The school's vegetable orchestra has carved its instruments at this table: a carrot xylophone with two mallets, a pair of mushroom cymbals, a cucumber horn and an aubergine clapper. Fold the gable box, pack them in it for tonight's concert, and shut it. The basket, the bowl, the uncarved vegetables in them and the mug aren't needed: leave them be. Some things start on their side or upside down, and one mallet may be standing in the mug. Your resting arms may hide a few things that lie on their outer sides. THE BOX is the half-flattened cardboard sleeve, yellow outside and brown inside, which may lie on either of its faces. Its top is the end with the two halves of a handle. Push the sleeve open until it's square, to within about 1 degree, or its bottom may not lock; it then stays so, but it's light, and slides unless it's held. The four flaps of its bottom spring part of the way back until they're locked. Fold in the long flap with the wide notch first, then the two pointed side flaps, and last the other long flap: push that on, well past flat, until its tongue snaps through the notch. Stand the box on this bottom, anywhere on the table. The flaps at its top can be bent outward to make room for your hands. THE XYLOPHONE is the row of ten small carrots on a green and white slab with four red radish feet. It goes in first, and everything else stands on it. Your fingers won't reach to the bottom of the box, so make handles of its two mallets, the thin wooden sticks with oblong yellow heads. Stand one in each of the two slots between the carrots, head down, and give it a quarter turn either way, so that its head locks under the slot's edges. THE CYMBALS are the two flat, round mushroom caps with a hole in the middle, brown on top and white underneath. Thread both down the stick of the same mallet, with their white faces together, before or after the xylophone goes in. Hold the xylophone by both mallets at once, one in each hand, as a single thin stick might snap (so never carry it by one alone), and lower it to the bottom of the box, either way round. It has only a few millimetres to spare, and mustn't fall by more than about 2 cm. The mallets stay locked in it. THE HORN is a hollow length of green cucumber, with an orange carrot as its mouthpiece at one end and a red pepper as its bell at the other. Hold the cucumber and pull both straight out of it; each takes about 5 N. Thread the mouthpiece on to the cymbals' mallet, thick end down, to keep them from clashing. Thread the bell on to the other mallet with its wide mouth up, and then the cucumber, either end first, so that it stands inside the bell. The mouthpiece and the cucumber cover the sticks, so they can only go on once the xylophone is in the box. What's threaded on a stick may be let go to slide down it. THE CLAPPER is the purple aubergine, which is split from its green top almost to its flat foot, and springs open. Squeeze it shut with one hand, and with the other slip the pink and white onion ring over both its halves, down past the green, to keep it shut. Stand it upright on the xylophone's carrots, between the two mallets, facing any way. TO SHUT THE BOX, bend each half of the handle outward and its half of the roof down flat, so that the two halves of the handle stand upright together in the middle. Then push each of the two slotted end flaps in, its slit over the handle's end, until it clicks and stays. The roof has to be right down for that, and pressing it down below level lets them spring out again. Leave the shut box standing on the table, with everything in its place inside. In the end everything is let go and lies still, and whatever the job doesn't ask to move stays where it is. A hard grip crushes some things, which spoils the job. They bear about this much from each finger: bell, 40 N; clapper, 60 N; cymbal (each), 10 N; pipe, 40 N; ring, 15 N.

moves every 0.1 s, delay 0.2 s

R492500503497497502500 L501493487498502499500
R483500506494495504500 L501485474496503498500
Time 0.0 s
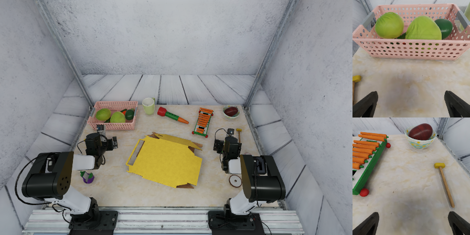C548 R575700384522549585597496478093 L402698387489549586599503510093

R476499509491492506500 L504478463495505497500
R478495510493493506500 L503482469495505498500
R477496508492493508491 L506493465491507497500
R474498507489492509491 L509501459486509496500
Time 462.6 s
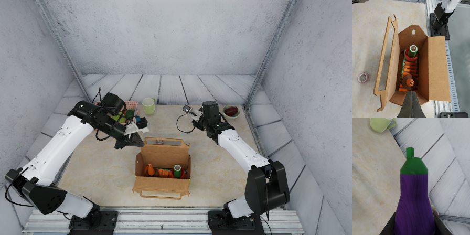C548 R529657398479551583552434554041 L471642341568573493498493400000

L502503512505502501500
L503502511504501501500
L503502511503501501500
L502503510
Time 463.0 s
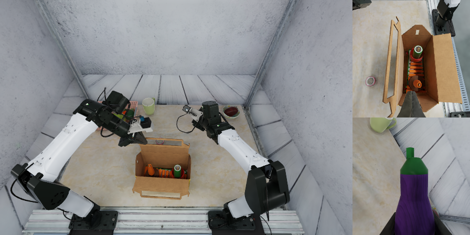C548 R529657398479551583552434554041 L471643342567574495496497400000

L502503507
L501503503
hold
hold
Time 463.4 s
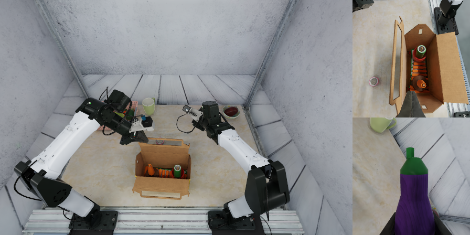C548 R529657398479551583552434554041 L472643345566575496495499400000

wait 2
L500505503
L501511506
L502516508
L503522508
L503521519
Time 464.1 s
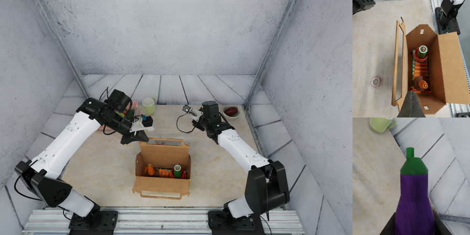C548 R529657398479551583552434554041 L472644346566575497495500400000

L502518530
L502515539
L502510541
L503509537
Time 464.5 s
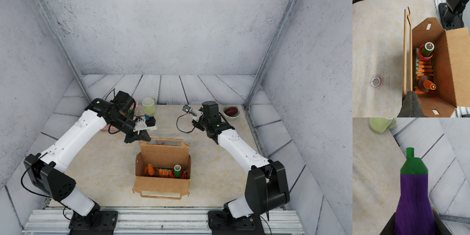C548 R529657398479551583552434554041 L473651354565576495496498400000

L502512533
L502519529
L503523528500501497500
L503527524500501496500
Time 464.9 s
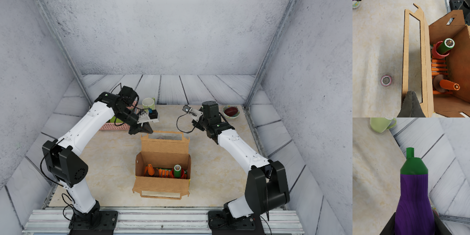C548 R529657398479551583552434554041 L473656366564577496496499400000

L504529522500501496500
L503535517500501496500
L503541513499500497500
L503544507498500497500
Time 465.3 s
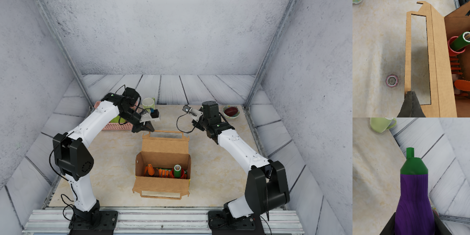C548 R529657398479551583552434554041 L474665374565576498496500400000

L503543504
L503536497499505497500
L504530491499509497500
L503521489499516497500
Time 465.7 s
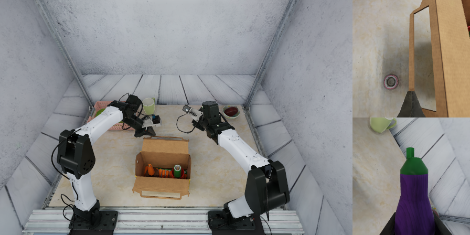C548 R529657398479551583552434554041 L474678375565576496495499400000

L500516487498521498500
L501512484497525498500
L501507480496528498500
L500502479495521498500
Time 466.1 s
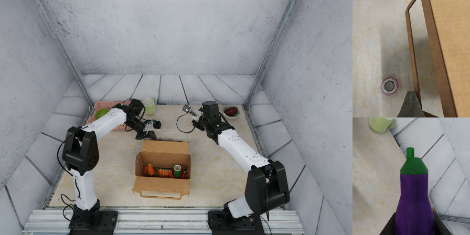C548 R529657398479551583552434554041 L475684375563577488478503402000

L499500479494513498500
L497484488493506498500
L497468498493503498500
L499471499493501498500
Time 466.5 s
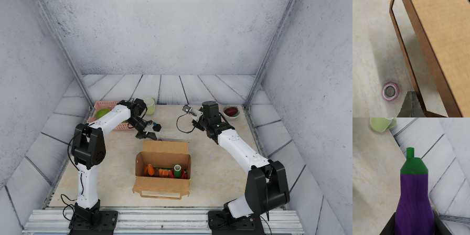C548 R529657398479551583552434554041 L475684374560577479462505407000

L497484491491500499500
L495500482487500500500
L497504484488500500500
L498503488490500499500
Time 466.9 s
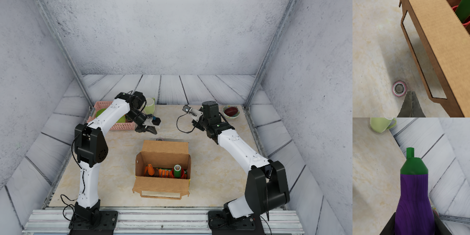C548 R529657398479551583552434554041 L475676377561577480461507408000

L499501490492499498500
L499499493494499498500
L500499495496499499500
L500500496
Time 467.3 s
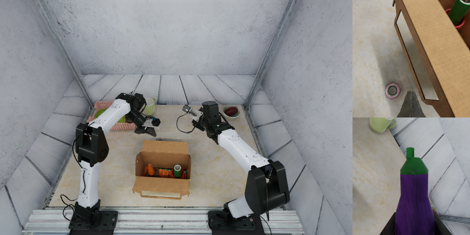C548 R529657398479551583552434554041 L475677375561575476461501408000

L500501498
L500502499
hold
L500502500
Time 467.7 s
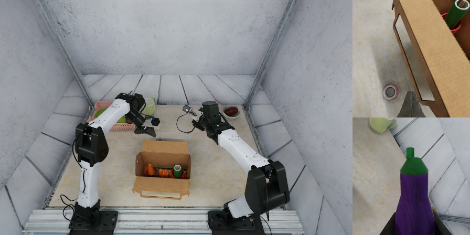C548 R529657398479551583552434554041 L475677374562574474462500408000

L500502500
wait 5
L508500513503500499508
L516500526505499498500
L523498538507498497500
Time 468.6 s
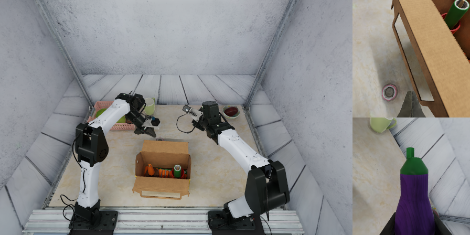C548 R529657398479551583552434554041 L475677374562574474462499408000

L518496528506498498500
L515494526504495501514
L513493527503491503511
L508494529501485507523
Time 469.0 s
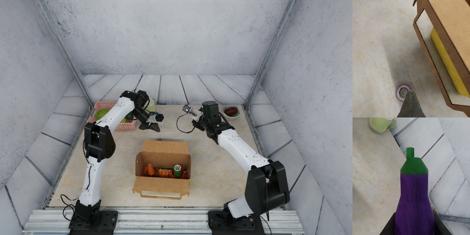C548 R529657398479551583552434554041 L480678385563574479464504407005

L500498523498480512517
L495500518495477515527
L494500520496475515518
L493504519497474514527
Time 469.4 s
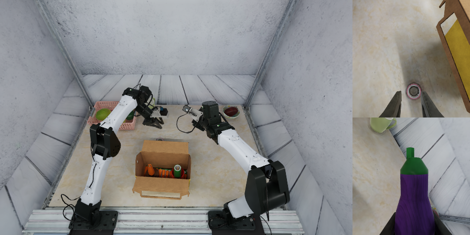C548 R529657398479551583552434554041 L482677393561578489479503402037

L490508516497473514518
L487518510498472513515
L487513509504472511506
L487508506510474507500
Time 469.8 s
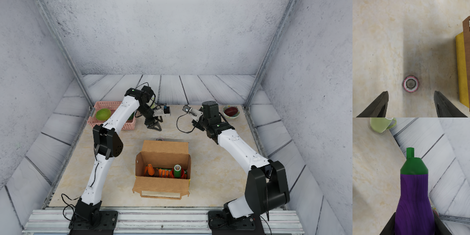C548 R529657398479551583552434554041 L480686395550586491504488401066

L491503511516476504500
L494505514517479503500
L498498520516485501500
L500495521516487500500
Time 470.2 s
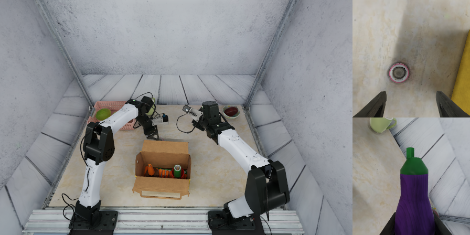C548 R529657398479551583552434554041 L474697387542591498527485405069

L499493518515489500500
L497492513513489500500
L499489513513491500500
L501487514513492500500
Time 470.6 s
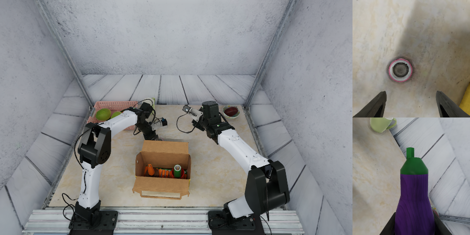C548 R529657398479551583552434554041 L472704387539592505538489408069

L501486514512494500500
L501485514512495500500
L500485513511495500500
L499485512511495500500
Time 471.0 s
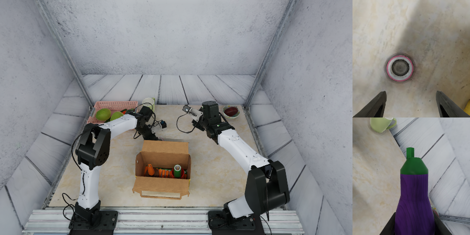C548 R529657398479551583552434554041 L471707387538592509543491410069

L500484512511495500500
L501481513511496499500
L503479515511498499500
L503477515511499499500
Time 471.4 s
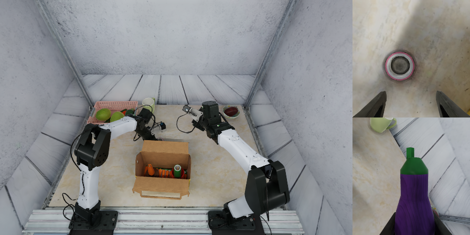C548 R529657398479551583552434554041 L470709385536593510547491412069

L503477515511499499500
L502477514510499500500
L502478513510499500500
L502480512509499500500
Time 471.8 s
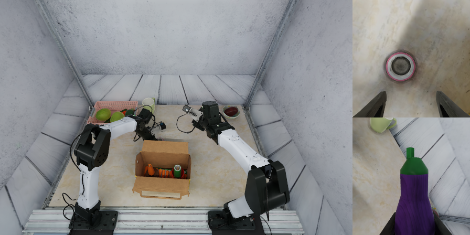C548 R529657398479551583552434554041 L470709386537592512547493412069

L502487509506499499500
L501495506503500500500
L500500503
hold
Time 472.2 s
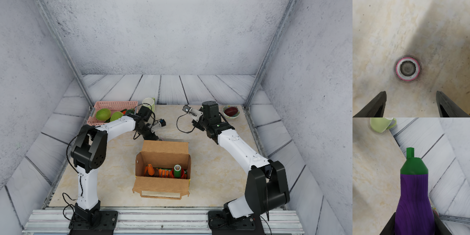C548 R529657398479551583552434554041 L471704389537591519548499412069

hold
hold
hold
hold
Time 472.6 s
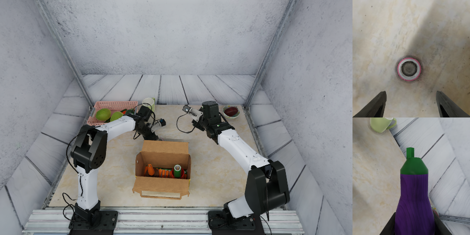C548 R529657398479551583552434554041 L471703389537591520548500412069

L500503499
L499504498
L499504498
L505517503
L511530507
L514537510
L514535509
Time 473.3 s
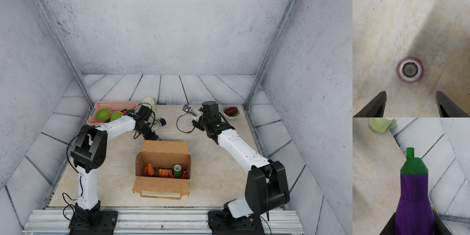C548 R529657398479551583552434554041 L472705391537591520548500412069

L512526509
L510514509502498499500
L508509508502498499500
L505507506
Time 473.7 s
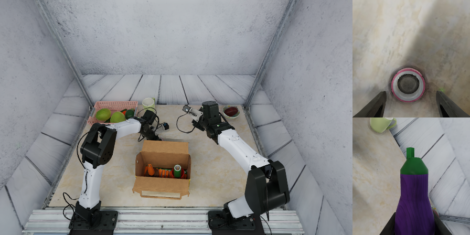C548 R529657398479551583552434554041 L475715392536591518546499411069

L504508504
L502508503500499500495
L502508502500499500495
L501507501500499500495
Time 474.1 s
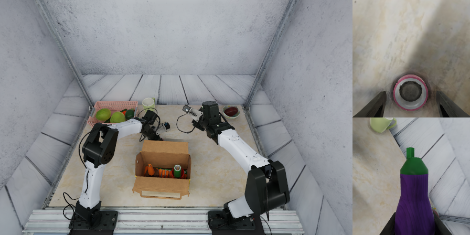C548 R529657398479551583552434554041 L476715393537591519547500412067

L501506501500499500495
L501506500500499500495
L501506500
L501507499
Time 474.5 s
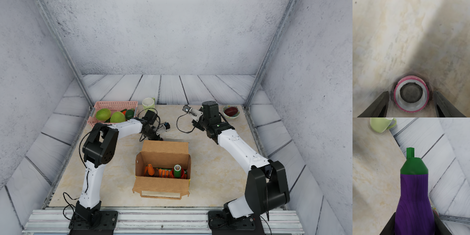C548 R529657398479551583552434554041 L476715393537591520547500412060

L500506498
L499505498
L499503498499499500495
L498503498499499500495
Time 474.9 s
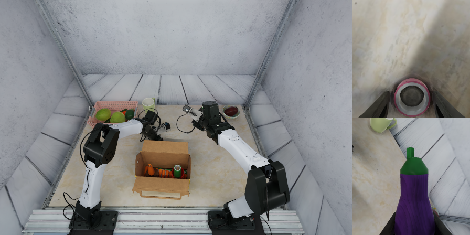C548 R529657398479551583552434554041 L477716394537590520547500412059

L498503498499500501495
L499502498499500501495
L499500499500500500495
L499500499500500500495
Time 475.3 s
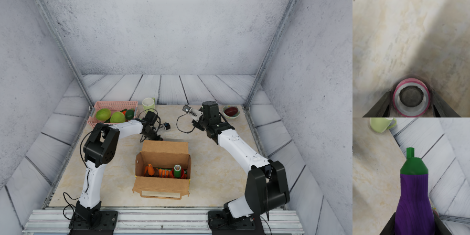C548 R529657398479551583552434554041 L477717394537591520548500412051

L500500499500500500495
hold
hold
hold
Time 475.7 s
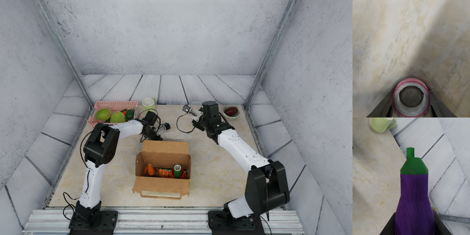C548 R529657398479551583552434554041 L477717394537591520548500412047

L498487505
L497474511
L497460515
L499450518501500498500
L496450511499499495500
L494451501497499492500
